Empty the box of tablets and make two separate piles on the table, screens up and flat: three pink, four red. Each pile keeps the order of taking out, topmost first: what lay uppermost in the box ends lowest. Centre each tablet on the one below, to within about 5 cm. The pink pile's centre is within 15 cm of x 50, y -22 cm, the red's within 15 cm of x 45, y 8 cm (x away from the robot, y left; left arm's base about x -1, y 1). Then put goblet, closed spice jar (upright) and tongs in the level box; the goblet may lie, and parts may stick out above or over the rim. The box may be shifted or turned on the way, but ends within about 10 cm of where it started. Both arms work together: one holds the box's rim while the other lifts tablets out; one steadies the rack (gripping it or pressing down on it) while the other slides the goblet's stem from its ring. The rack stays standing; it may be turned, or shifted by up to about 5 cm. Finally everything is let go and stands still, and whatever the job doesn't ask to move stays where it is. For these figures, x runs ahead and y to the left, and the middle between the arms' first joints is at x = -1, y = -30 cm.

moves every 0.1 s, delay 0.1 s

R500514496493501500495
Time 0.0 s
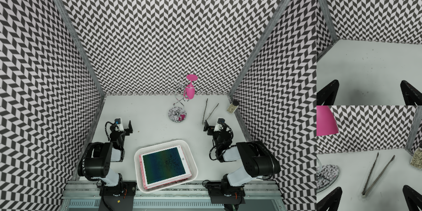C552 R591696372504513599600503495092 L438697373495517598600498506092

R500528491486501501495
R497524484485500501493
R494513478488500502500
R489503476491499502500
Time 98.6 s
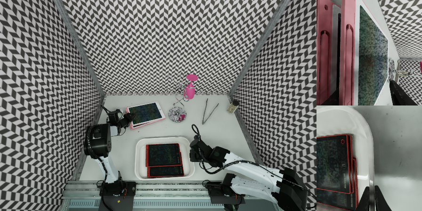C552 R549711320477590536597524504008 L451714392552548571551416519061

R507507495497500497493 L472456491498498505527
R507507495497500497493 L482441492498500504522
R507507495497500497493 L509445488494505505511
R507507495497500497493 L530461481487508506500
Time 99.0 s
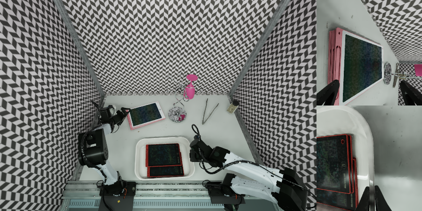C552 R549711320477590536597524504008 L442697393547547575555418517091

R507507495497500497493 L541490471481510506500
R507507495497500497493 L546510465478510508500
R507507495497500497493 L538519464478508509500
R507507495497500497493 L532518463480508511500
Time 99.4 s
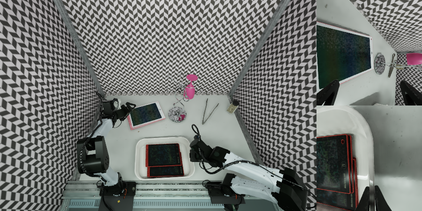C552 R549711320477590536597524504008 L453686390554551567559421513091

R507507495497500497493 L530512463483508513500
R507507495497500497493 L528508463485508513500
R507507495497500497493 L526508460486509514500
R507507495497500497493 L524509458486510515500
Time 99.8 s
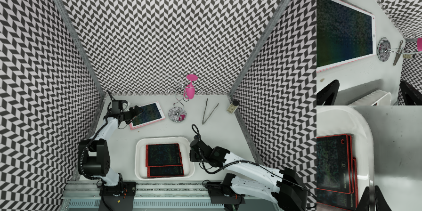C552 R549711320477590536597524504008 L467689380556565552568428516091

R507507495497500497493 L520511459487509515500
R507507495497500497493 L518511456487510516500
R507507495497500497493 L516511453487511517500
R507507495497500497493 L511510456489509516500
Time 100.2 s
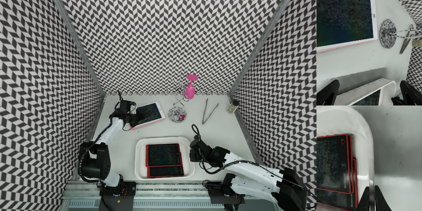C552 R549711320477590536597524504008 L477690371555574539576436513091

R507507495497500497493 L509510453489511516500
R507507495497500497493 L507511450489511517500
R507507495497500497493 L504510455490510516500
R507507495497500497493 L502510452490512518500
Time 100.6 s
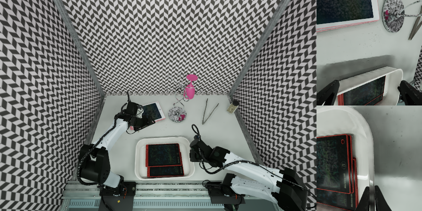C552 R549711320477590536597524504008 L483691361552580529582444507091

R507507495497500497493 L500511450490513519500
R507507495497500497493 L497509456491511517500
R507507495497500497493 L494509453492512518500
R507507495497500497493 L491509450492513520500
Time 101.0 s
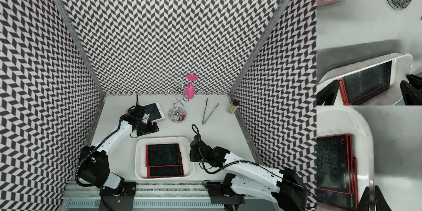C552 R549711320477590536597524504008 L489693349546587517589454497091

R507507495497500497493 L490507457493511517500
R507507495497500497493 L487510453492513519500
R507507495497500497493 L483513451492514521500
R507507495497500497493 L482517445492517523500
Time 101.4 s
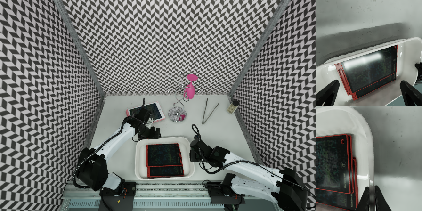C552 R549711320477590536597524504008 L491694339539592509592462486091

R507507495497500497493 L480518445492517522500
R507507495497500497493 L475518454493513521500
R507507495497500497493 L473519463494510519500
R507507495497500497493 L473519470495507517500
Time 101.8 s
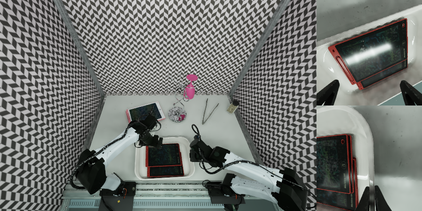C552 R549711320477590536597524504008 L492698328529596501592472472091

R507507495497500497493 L474518473495506515500
R507507495497500497493 L476516477496505514500
R507507495497500497493 L478513479496505512500
R507507495497500497493 L479511481497505512500
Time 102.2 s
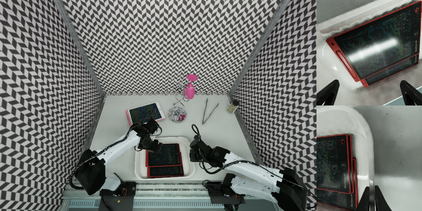C552 R549711320477590536597524504008 L490702323524597498592477469091

R507507495497500497493 L480511482497505511500
R507507495497500496493 L480510483498505511500
R507507495497500496493 L480510483497504511500
R507507495497500497493 L480508484498503511500
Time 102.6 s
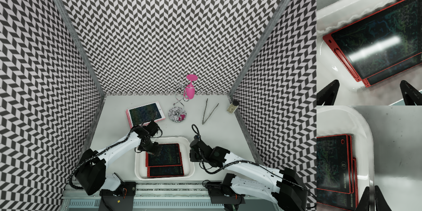C552 R549711320477590536597524504008 L490704321521598496592479466091

R507507495497500497493 L481506486498503510500
R507507495497500497493 L481504487498502510500
R507507495497500497493 L481503488497502509500
R507507495497500497493 L481503488497502509500
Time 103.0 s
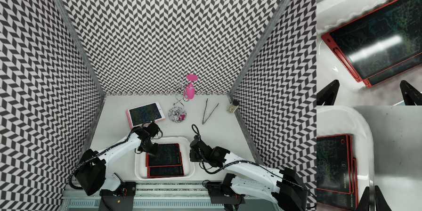C552 R549711320477590536597524504008 L489705320520598496591480464091

R507507495497500497493 L481503488497502509500
R507507495497500497493 L482503488497501509500
R507507495497500497493 L485503489496501508500
R507507495497500497493 L489502491497500506500
